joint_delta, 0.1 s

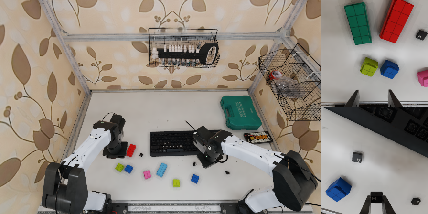R joints 37 85 53 -56 2 11, 199 -161 69, 4 1 -100, 44 -90 1, 14. L joints -11 81 57 -67 0 -11, 218 262 103, -2 0 -100, 0 -100 0, 36. Camera -123 52 905, 63 1 -78, 0 -100 -1

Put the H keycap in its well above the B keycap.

R530586584492534585486 L500500500500500500499
